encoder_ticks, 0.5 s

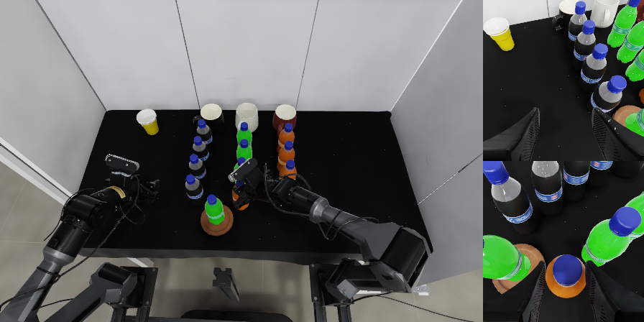R joints 47 81 -51 -3 25 4, 256 -32 154, 47 50 -73, 73 -69 0, 37. L joints -22 45 -44 3 46 -4, 236 229 224, 68 -22 -70, -31 -95 0, 51. Camera -126 -47 912, 52 2 -85, 0 -100 -2
2585,2965,1466,2011,2329,2093,37,1795,2564,1543,2086,2574,2002,51

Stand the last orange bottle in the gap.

2586,2964,1466,2005,2318,2099,34,1795,2564,1543,2086,2574,2002,52
